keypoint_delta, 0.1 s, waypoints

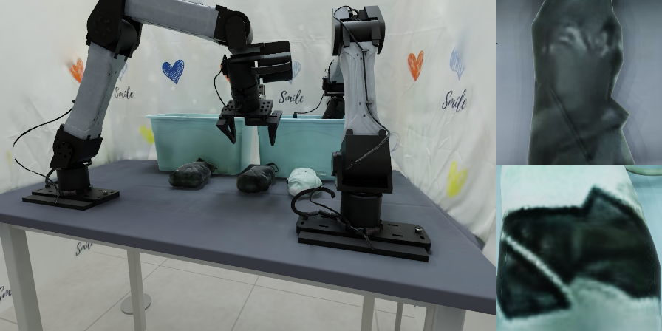R 200 166 884, -36 91 19, 24 -10 97, 58. L 11 82 680, 14 87 47, 95 1 -30, 95. Camera 214, 0 21 98, 100 0 0

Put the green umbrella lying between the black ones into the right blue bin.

R496508498504493532483504453 L500499500502499501501501500
